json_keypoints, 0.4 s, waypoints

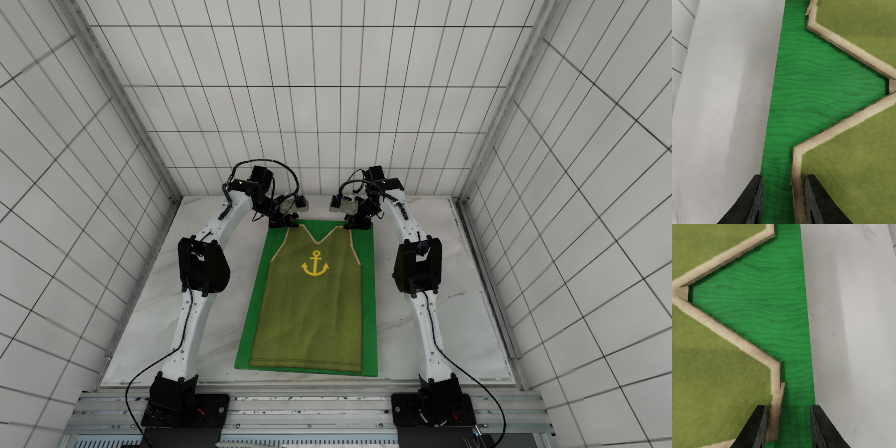R 532 -104 104, 16 56 -81, 99 -10 13, 31. L 542 75 104, 17 -61 -77, -98 -6 -17, 31. Camera -108 -66 886, 63 0 -78, 0 -100 0
{"right": {"points": [513.0, -171.0, 201.4, 507.4, -101.1, 100.8, 557.5, -106.2, 107.2]}, "left": {"points": [521.4, 148.3, 196.9, 517.3, 72.9, 100.2, 567.1, 76.1, 108.8]}}

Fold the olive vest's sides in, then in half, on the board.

{"right": {"points": [513.8, -169.7, 192.7, 507.6, -100.7, 92.3, 550.9, -105.5, 95.9]}, "left": {"points": [519.1, 148.1, 187.7, 514.8, 72.8, 91.8, 558.3, 76.3, 97.2]}}
